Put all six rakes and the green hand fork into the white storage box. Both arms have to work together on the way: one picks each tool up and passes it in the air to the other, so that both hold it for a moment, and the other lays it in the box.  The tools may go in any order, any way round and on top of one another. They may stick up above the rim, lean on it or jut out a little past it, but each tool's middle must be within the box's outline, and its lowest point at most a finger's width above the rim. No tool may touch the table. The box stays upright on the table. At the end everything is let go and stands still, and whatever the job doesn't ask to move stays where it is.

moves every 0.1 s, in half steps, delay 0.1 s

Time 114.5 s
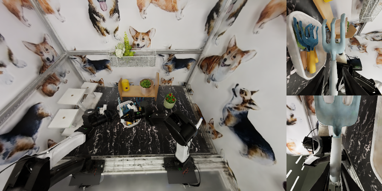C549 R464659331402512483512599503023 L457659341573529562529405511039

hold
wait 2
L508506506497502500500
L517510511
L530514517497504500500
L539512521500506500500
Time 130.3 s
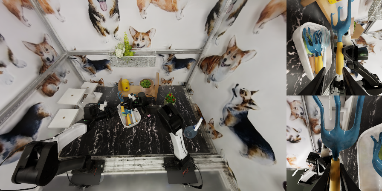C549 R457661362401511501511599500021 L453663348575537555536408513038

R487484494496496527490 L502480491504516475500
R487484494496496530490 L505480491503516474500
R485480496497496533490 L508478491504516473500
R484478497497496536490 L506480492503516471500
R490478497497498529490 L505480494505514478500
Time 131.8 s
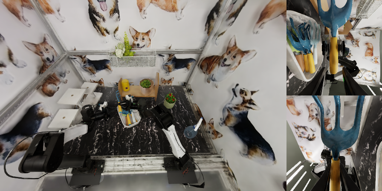C549 R453658361401484498484599493021 L453659346586517548516402508038

R500504500 L499504502
R500506500 L499504502
R500504500
R500504500
R500504500
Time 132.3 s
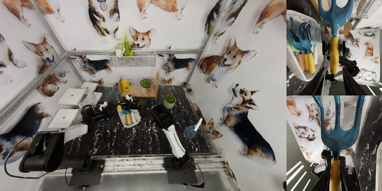C549 R453658361401484498484599493021 L453660346586518548515402508038

R500504500
R500504500 L509502508500500503500
R500504500 L522502515500502503500
R500504500 L536504519501504506500
R500504500 L550500524503504505500
R500504500 L546490526506502505500
L535490523507498503500
L525490520506498502500
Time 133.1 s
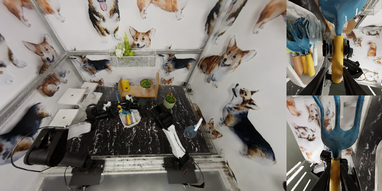C549 R453659362401484498485599493021 L459663348587520545518402510038

L518488519506496502500
L515488517504498501500
L513486516
L512486514
L510486513
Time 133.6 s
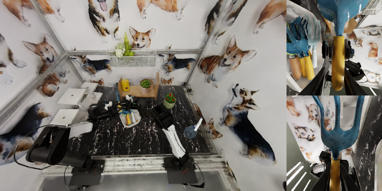C549 R453659362401485498485599493021 L461663349587521545518402510039

L508486512504498501461
L510486510504498501461
R501494498 L508494509502498501477
R501494498 L508494506502500501477
R500494497 L507494508502500501477
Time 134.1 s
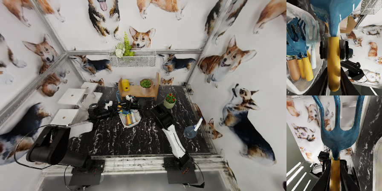C549 R453659362401485499485599492021 L462662349587520546518402508024

R498496496 L505494507
R497496495 L503496505
R495496493503500500523 L503496503
R495498493503500500523
R495498493503498500519
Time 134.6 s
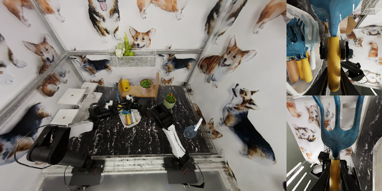C549 R453659362401484499485599492032 L463662350586521546519402509024

L496498499
R510498510 L494498498
R510498510 L497498497
R523502506507500485500 L485498493494500513490
R537506504514498470500 L472496490487500528490
R560508502521496458500 L477498481485500542490
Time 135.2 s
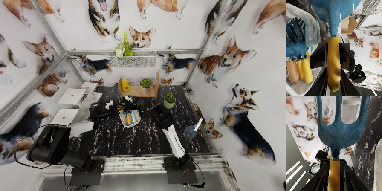C549 R453660360401488498488599494042 L463663351586524545522403511024

R572504499525492453500 L487500472484500549490
R583518489526490449500 L507526462476500552490
R589540482521488445500 L521548458469498555490
R592558474515486443500 L528552458468498556490
R595560471514486442500 L523546465471496559490
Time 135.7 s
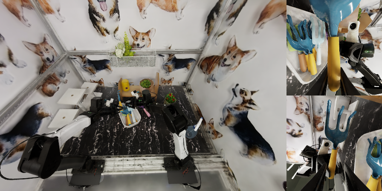C549 R468658363401515499515598513042 L465661348576549542546413518024

R596548470515484443500 L518542474474494558490
R597536468517486444500 L514546476472492560490
R600532468518486445500 L510554475471492561490
R603532467519488444500 L508554473471492561490
R602534472519488444500 L507550475472490560490
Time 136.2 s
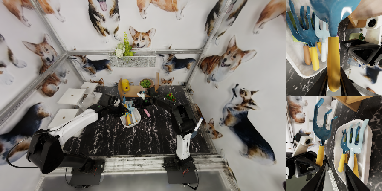C549 R485666361412547498545585527042 L474665345557576533571435526024

R600534475519488444500 L503548474472490560490
R596536482519488444500 L498546473472488560490
R592538487520490447500 L490544474472488560490
R567526490513492462500 L479536475477488548490
R558528495516494461500 L472534475477490548490
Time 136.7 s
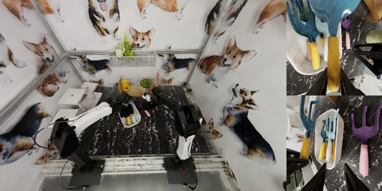C549 R502674359432573502567562541042 L481670343531592523587463533024

R549532496514494460500 L469530475477490551490
R539528493509496466500 L473524479481492543490
R534528496510496465500 L473526473479494545490
R525528494510496465500 L464526468478494547490
R519526492509496466500 L463522476479494545490
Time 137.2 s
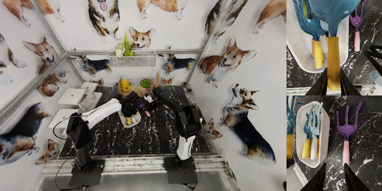C549 R510680362449585510577541549042 L482673343511598515592484537024

R515524494511496468500 L463518476484494536490
R512520497511498468500 L460512473487494528490
R513520500511498468500 L462508474490494522490
R510514498507500475500 L468504479492496519490
R510516498510500472500 L474504482493496515490
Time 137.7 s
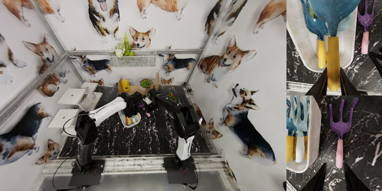C549 R511684362466593516581521554042 L481675342500599510592496539024

R511520499512500466500 L475506483493498515490
R508518496511498468500 L477508484494498513490
R508514496506500477500 L484508487495498509490
R511512496501502486500 L491504492498498506490
R512512494496504492500 L495504496
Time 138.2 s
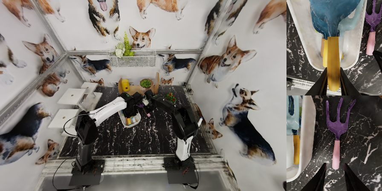C549 R511686363480595524582503557042 L478675341494599508592502540024

R508512491494502495500 L497504497
R504512488493502497500
R504512488493502497500
R504512488493502497500
R503510490494502498500
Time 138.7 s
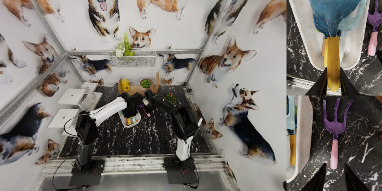C549 R512686363482595525582500557042 L478675340493599508592503540024

R502510491494502498500
R499508494
R498508496
hold
hold
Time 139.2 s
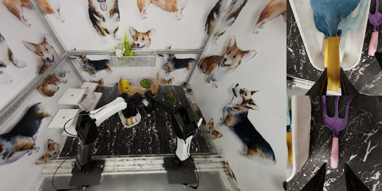C549 R513687362484596522582501557042 L478676340493599508592504540024

R497496503
R497496503
R497496503
R497496503
R499496504
R499496504
R499496504
R499496504
R497510503 L504508498503496500490
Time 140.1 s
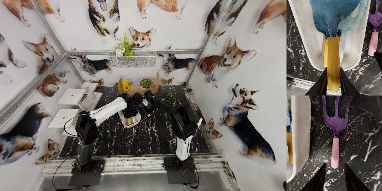C549 R513687362484596522583501556042 L478676340493599508592503540024

R497524503504502501500 L507518495506492502490
R499540502 L507532495509488502490
R501556498504504501500 L507536501512486502490
R503558497 L505528507513488500490
R500550500 L504518514512492497490
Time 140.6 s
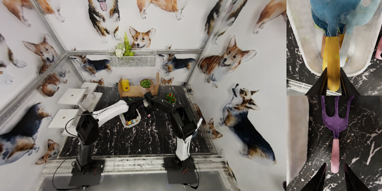C549 R512692362483596524583501555042 L478683338490599508590506544024

R497538503 L506506515511496496490
R499530502 L504500511508498496490
R500526497 L502494510507498498490
R502524494 L502494507506498499490
R502520494 L501492506
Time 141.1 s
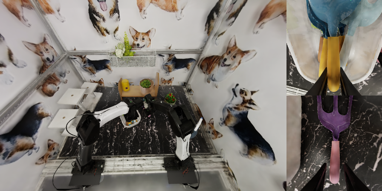C549 R512697363483595526584500555042 L479686339491599510589504546024

R503520493 L499492504
R503518490 L499492504
R503518490 L499492504
R504518488 L500492503
R506518489 L500492503
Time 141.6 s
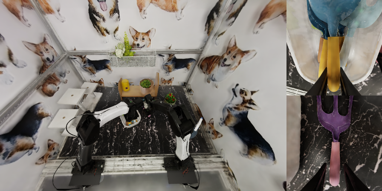C549 R512697364482595526584500555042 L479686339490599511588504547024

R505516491497500497460 L502492501501500498514
R503508497498500499460 L502492501501500498514
R500502500500500500478 L502492501501500498512
R501502498500500500478 L500494500
R501502498500500500478 L501494498
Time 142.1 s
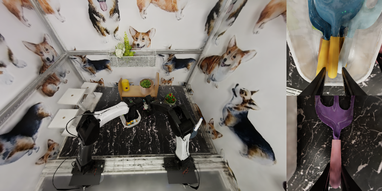C549 R512699362483595525584500555023 L479686339490599512588504547036

L503494500
R505492494 L500480500
R509482489 L500466500
R519462479 L503442500503502493500
R529440470 L503422500507502488500
R538416462 L501430498509506482500
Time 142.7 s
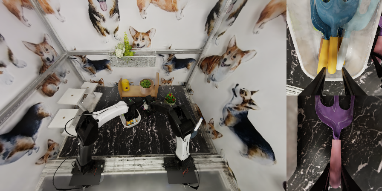C549 R513699361483595525584500555023 L479682340491599514588501547036

R540396463 L500446500513508477500
R534404473 L501470498509508479500
R531408474501498508490 L502486501510510478500
R528412471496498515490 L504490511511510473500
R517410475492498527490 L503484518516512467500
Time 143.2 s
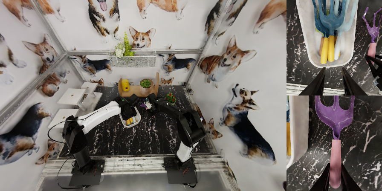C549 R519686355483596525585501553023 L478671338503597522589487543036

R500400484492498539490 L507474523520512462500
R472396490492498548490 L513470528524514460506
R452396492493496553490 L516470531524514460506
R438404488492496555490 L517474534524516460500
R429410489492498558490 L514474537524516460500
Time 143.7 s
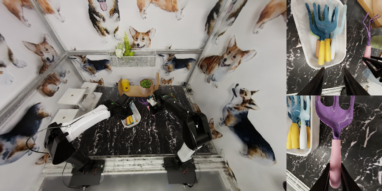C549 R519675353466592517584522550023 L477666340523592533586465537041

R425416491492500558490 L514474540527516460500
R423420494492502558490 L516470541528516458500
R418422501495504560490 L517468542530518460500
R415426504494504562490 L516466544531518458500
R412436501494502562490 L518466545531518458500
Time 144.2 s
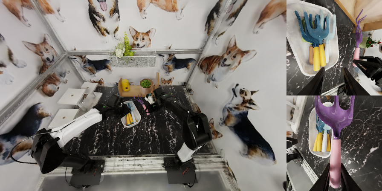C549 R508668352442580511576549544023 L475663345542581542578445529041

R410442497492500561490 L516464544532518457500
R413446500492500561490 L518462545534520458500
R421446503494500559490 L517462542535520459500
R439450505498498547490 L518462535529518467500
R448452507498498547490 L518462532531516468500
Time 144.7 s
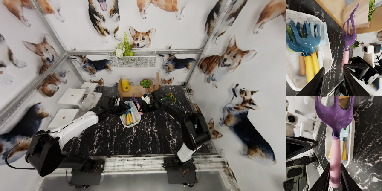C549 R495665351422561509560572535023 L474662351558565549566427518041

R454454506499498546490 L518462532531516468500
R458458505499496543490 L513472528528514471500
R461456504500496541490 L512476527527514470500
R462452506502496542490 L513478526525514472500
R466452504502496542490 L514484524524514470500
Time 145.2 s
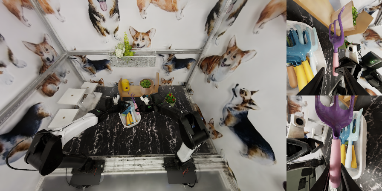C549 R489665351411545509546584528023 L475658355569549553555417506041

R466452504500496548490 L517490524525514469500
R468450505500496551490 L518492522529516464500
R475448503505494542490 L515490517524514470500
R482442503511494532490 L511484512520512478500
R486438504515492523490 L507476508517508485500
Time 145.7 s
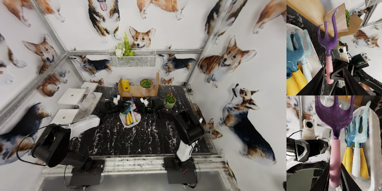C549 R485666352404527509529594519023 L477659358577534554542409497041

R489446501517492517490 L506482505515508491500
R491458498514492511490 L503494503511506493500
R494464498512494510490 L503498503507506495500
R496470499511494506490 L500502503505506497500
R497476500509496505490 L500502503
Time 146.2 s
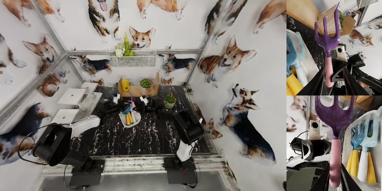C549 R484661352402520509522595523023 L478656359580527554537408491041

R497482500507498503490
R497484503506500502490
R499486504
R500488503
R500490503 L500504500
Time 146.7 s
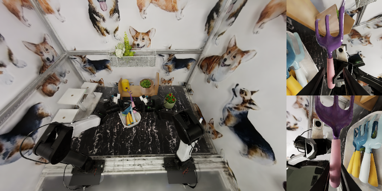C549 R483660352402518507520595525023 L478656359581525553536407489041

R500494500 L499504502
R500494500 L500504500
hold
hold
hold
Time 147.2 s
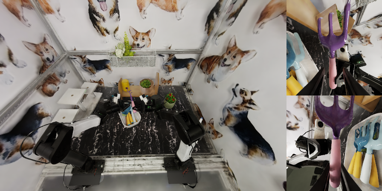C549 R483658352402518508519595526023 L478656359581525553536407489041

R502504501
R502504501
R502504501
hold
hold
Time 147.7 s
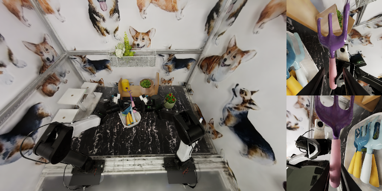C549 R483659352402518508519595526023 L478656359581525553536408489041

hold
L505506509
L513510518497502500500
L528512525497504497500
L542502531500504497500
L543484527504504495500
R498498496 L543476519507504495500
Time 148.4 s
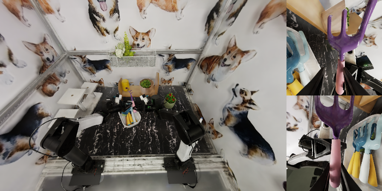C549 R484659353402519510521594525023 L480662362581530551538408494042

R492496488502494501490 L538474513508504493500
R490496484500490503490 L537474509506504492500
R488494480502490504490 L536474506506504492500
R488492480502488504490 L536472503507504495500
R488492480502488504490 L536472503507504495500
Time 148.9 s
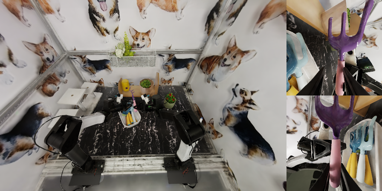C549 R485660355403521514523594524023 L481663364580530552538408494042

R486492479502488504490 L534472502507506495500
R486492479502488504490 L534472502507506495460
R486492479502488504490 L534472502507506495460
R486488479505488507490 L527484501503504497479
R485486477505486507490 L520498498
